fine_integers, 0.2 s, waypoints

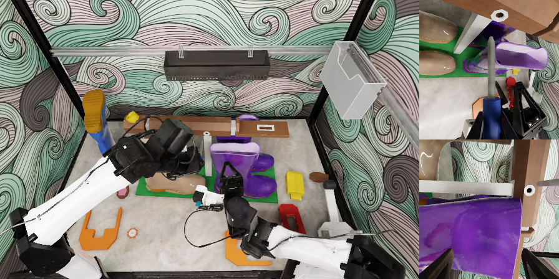R 279 -103 236, 99 12 -4, 4 3 100, 80. L 262 -16 312, 45 -48 -76, -6 -86 51, 18. Camera -127 -56 888, 64 1 -77, 0 -100 -1
27948,-10335,23605,11592,13427,12505,8035,26198,-1603,31219,25306,900,6177,1762

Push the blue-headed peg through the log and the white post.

27948,-10315,23705,11571,13449,12497,8140,27639,-2771,31084,25157,1037,6528,0
